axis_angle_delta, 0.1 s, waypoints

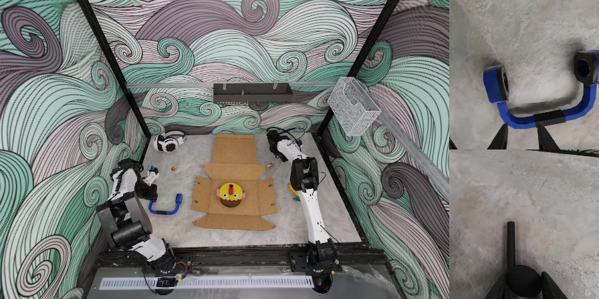R 556 -333 18, 24 -69 -68, -96 -28 -7, 33. L 261 410 91, 11 -12 -99, -22 -97 9, 28. Camera -128 62 890, 65 0 -76, -1 -100 -1

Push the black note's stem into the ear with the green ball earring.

right position: 0.5 -0.2 4.8; rotation: -0.55 0.50 0.67 9.4; gripper: 0.0
left position: 0.6 -4.2 1.5; rotation: -0.42 -0.39 -0.82 10.4; gripper: 2.9
